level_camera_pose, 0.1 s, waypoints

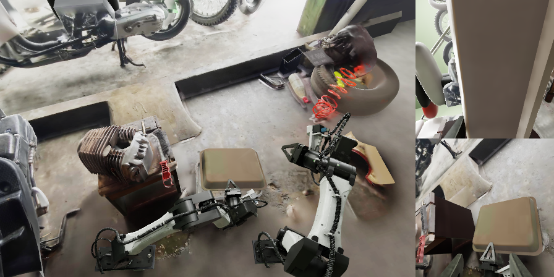R 292 720 442, -44 55 71, 81 58 6, 45. L 106 1035 447, -8 21 97, -5 97 -22, 41. Camera 865, 0 83 56, 100 0 0
R573680360456555571581558506045 L527759362492521597495597478041

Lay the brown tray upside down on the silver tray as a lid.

R573680360455555571582557507046 L518769353488506599498600493000
